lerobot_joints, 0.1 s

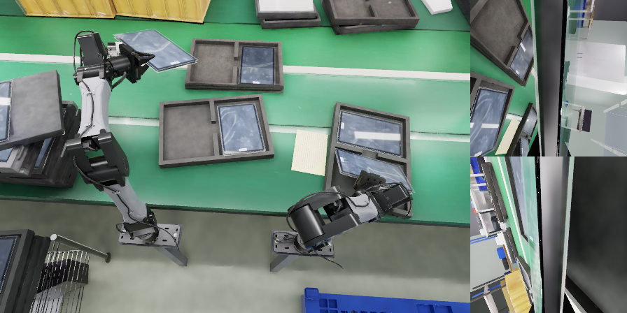R joints -66 69 25 -1 -45 58, 227 -464 95, 85 -17 -50, -47 16 -87, 9. L joints 18 102 101 -31 54 -65, 487 271 328, 71 -63 -33, 28 -18 94, 9. Camera -195 -30 963, 47 2 -88, 6 -100 1
{"right_j1.pos": -66.0, "right_j2.pos": 68.9, "right_j3.pos": 25.2, "right_j4.pos": -1.3, "right_j5.pos": -44.6, "right_j6.pos": 57.9, "right_grip.pos": 10, "left_j1.pos": 17.5, "left_j2.pos": 102.0, "left_j3.pos": 100.8, "left_j4.pos": -31.2, "left_j5.pos": 54.5, "left_j6.pos": -65.3, "left_grip.pos": 9}

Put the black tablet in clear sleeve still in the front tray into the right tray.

{"right_j1.pos": -65.8, "right_j2.pos": 74.0, "right_j3.pos": 21.2, "right_j4.pos": 12.2, "right_j5.pos": -40.7, "right_j6.pos": 58.4, "right_grip.pos": 0, "left_j1.pos": 17.5, "left_j2.pos": 102.0, "left_j3.pos": 100.8, "left_j4.pos": -31.2, "left_j5.pos": 54.5, "left_j6.pos": -65.3, "left_grip.pos": 0}
